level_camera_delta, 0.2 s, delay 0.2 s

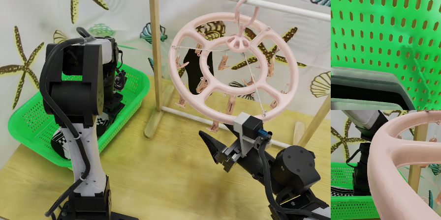R 111 545 402, -72 -13 68, 69 -12 71, 56. L -187 737 582, -19 98 -7, 88 14 -44, 76. Camera 780, 1 77 63, 100 -1 0

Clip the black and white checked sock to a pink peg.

R500500500500500500501 L499498501501500499497
